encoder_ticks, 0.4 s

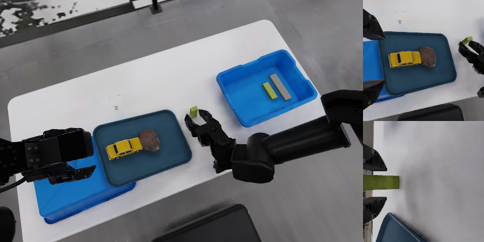R joints -63 -31 122 -89 84 27 53, 511 -107 41, 79 4 -62, -5 100 1, 44. L joints -51 69 -52 -129 2 42 -71, 428 220 280, 18 -29 -94, -97 13 -22, 65. Camera 237 48 817, 33 -12 -94, -35 -94 0
1329,1696,3433,1035,3003,2350,2646,44,1472,2838,1461,586,2072,2524,1242,65

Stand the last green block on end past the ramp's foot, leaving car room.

1289,1623,3455,892,3042,2351,2719,44,1472,2838,1461,586,2072,2524,1242,66
